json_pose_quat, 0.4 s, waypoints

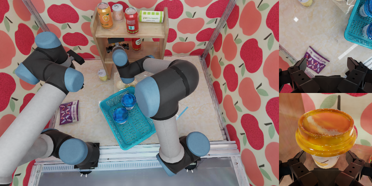R 645 96 246, 84 14 -52, 17 -99 0, 85. L 334 305 300, -2 2 -100, -67 -74 -1, 85. Camera -104 -21 967, 47 -1 -88, -6 -100 -1
{"right": {"position": [0.645, 0.096, 0.246], "rotation": [0.039, -0.868, -0.073, -0.489], "gripper": 0.085}, "left": {"position": [0.334, 0.305, 0.300], "rotation": [0.007, -0.933, 0.361, 0.012], "gripper": 0.085}}

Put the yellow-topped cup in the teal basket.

{"right": {"position": [0.652, 0.098, 0.246], "rotation": [0.038, -0.868, -0.071, -0.489], "gripper": 0.064}}
